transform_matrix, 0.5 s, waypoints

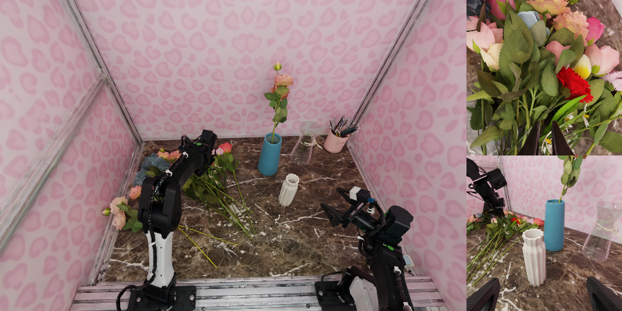R 251 -273 205, 78 61 -9, 62 -79 0, 91. L 470 207 105, 40 19 -90, 74 -64 19, 14. Camera -96 71 876, 63 -1 -77, -3 -100 -1
right matrix: 0.075 0.615 0.785 0.251 0.052 -0.788 0.613 -0.273 0.996 -0.005 -0.091 0.205; gripper: 0.091
left matrix: 0.542 0.741 0.396 0.470 0.742 -0.643 0.188 0.207 0.394 0.192 -0.899 0.105; gripper: 0.014

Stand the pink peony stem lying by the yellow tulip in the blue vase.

right matrix: 0.070 0.617 0.784 0.251 0.055 -0.787 0.614 -0.273 0.996 0.000 -0.089 0.204; gripper: 0.092
left matrix: 0.508 0.827 0.241 0.459 0.797 -0.557 0.232 0.223 0.326 0.074 -0.943 0.091
